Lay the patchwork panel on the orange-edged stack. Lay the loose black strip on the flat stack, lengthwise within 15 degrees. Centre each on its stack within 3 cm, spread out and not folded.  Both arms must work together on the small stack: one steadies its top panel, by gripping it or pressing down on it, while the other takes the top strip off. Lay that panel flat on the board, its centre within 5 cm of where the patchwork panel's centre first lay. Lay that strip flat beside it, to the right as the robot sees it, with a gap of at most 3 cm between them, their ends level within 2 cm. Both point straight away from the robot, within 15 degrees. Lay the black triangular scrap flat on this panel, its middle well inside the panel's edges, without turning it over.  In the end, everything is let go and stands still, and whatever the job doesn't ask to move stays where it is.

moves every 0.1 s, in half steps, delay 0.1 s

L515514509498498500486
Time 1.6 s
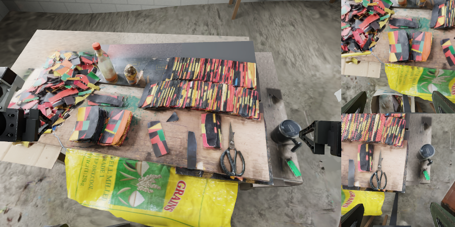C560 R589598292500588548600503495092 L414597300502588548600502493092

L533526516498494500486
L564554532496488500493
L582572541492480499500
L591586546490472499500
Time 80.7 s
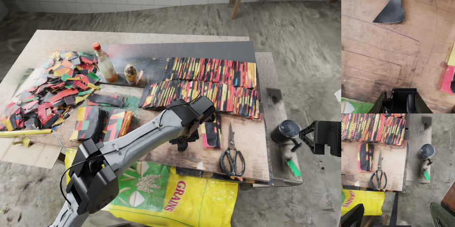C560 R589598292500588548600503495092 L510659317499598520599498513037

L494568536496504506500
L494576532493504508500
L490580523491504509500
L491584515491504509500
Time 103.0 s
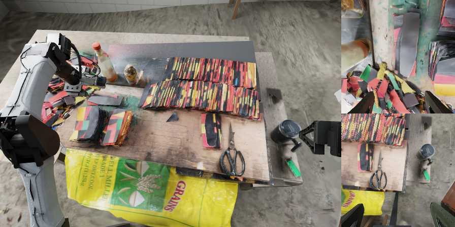C560 R589598292500588548600503495092 L420644363509596527497527404070

L660498416484432465500
L654504410484426461500
R487512517498500500460 L650506409487422459500
R476526533498500498460 L648506405489420459500
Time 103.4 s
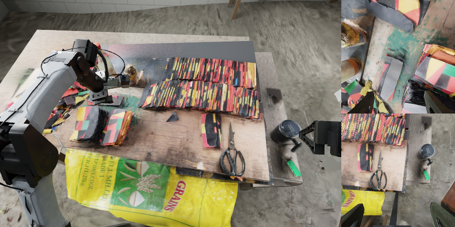C560 R589598292500587549600503495071 L445644352518594529529523407070

R456554565494502498477 L649506403491418457500
R440582584486504497495 L647508403491418457500
R434598596482508497500 L638512405493416459500
R434602596482510495500 L630516406496414464500
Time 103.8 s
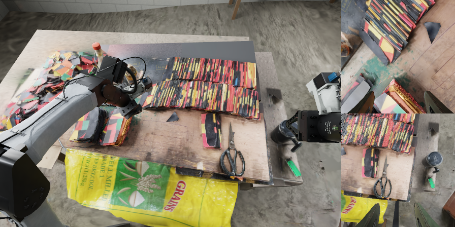C560 R578607306498588547600502501049 L473643339529588538561513422070

R436596596486512493500 L622518408500410466500
R436594596489512491500 L616518411504408468500
R436590598489512491500 L607518419508404472500
R433580604493510492500 L603518426514402475500
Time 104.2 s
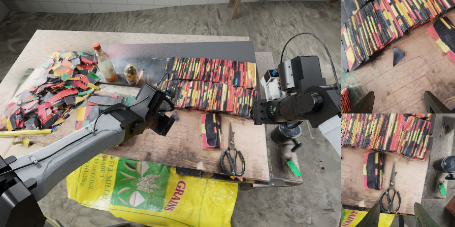C560 R566624322501592539600498500049 L500644324530581550585501447070

R431576604494510494500 L604526443520406477500
R429580600494508494500 L609540461521410481500
R427598575488508495500 L613552487521426487500
R426612555482508495500 L614556505521442491500
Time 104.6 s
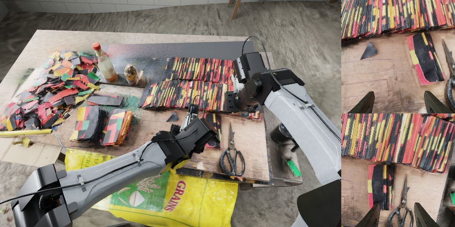C560 R553639338504595532600496500049 L524648313518576563598494479070

R438618530480508497500 L599566522518460495500
R451618517482508497500 L584576527514472499500
R473592508490508497500 L545574523510480503500
R485568511498506500500 L517570517508486505500
